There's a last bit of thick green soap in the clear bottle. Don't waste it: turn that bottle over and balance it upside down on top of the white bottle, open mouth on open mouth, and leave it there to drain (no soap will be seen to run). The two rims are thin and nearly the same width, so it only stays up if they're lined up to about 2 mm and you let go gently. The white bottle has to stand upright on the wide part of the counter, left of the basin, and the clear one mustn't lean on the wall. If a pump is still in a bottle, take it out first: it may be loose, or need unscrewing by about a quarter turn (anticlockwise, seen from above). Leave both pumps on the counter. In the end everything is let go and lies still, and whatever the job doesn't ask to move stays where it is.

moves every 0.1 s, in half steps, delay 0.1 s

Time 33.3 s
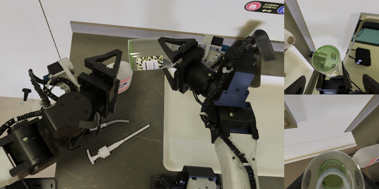C571 R529648330434531568517595473070 L505644316550523583500404527093

R476490494502506518490
R480490492504506516490
R485490493505506513490
R489488493506506511490
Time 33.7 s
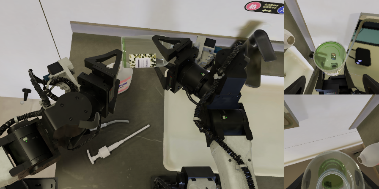C571 R524648330432527568509595471070 L505644316550523583500404527093

R488490491506506511490
R488492491506506511490
R491492493505506509490
R498492494505506507490
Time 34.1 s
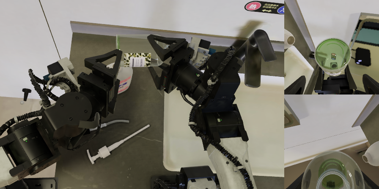C571 R521647329431524569504595470070 L505644316550523583500404527093

R504492494506506504490
R506496493507504502490
R505498492506502500490
R505498490506502500490
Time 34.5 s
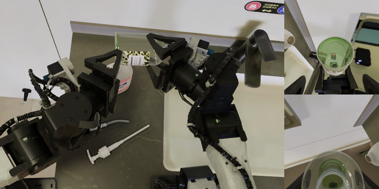C571 R520646330432523570501595470070 L505644316550523583500404527093

R505498490506502500490
R504498492
R503498497
hold
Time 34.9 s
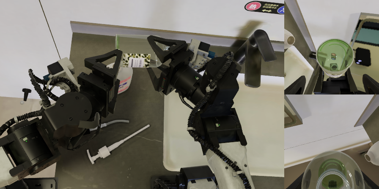C571 R521646328432521571501596472070 L505644316550523583500404527093

hold
hold
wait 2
L510504528
L523508556
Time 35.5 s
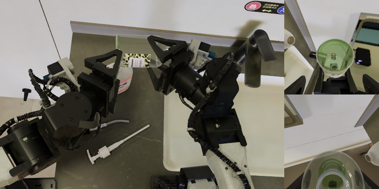C571 R521646328433521571501596473070 L505644316550524583500404527093

L523506551
L525500544
L528490536504504494500
L526488535504502494500
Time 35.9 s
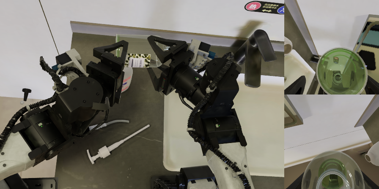C571 R521646328433521571501596473070 L508647324549527583502404529093

L519494529503502497500
L511492517
L507490512505502496500
L505490509
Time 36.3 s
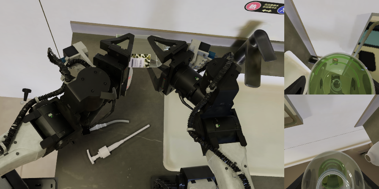C571 R521646328433521571501596473070 L511647328549526583501404529093

L504492505
L501496504501502497460
L499496504502502499460
L499496504502502499460
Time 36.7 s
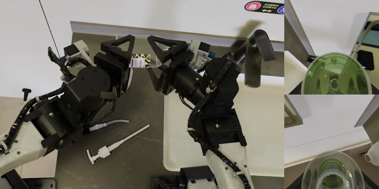C571 R521646328433521571501596472070 L512646328550524583500404528072

L501500504500502500460
L499498503500500500460
L499498503500500500460
R500498500500500500526
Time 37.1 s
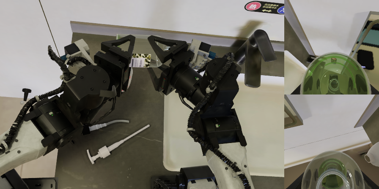C571 R521646329433521571501596472070 L512646329550524583500404528070

R498498501500498500526
R500498500500498500521
hold
hold
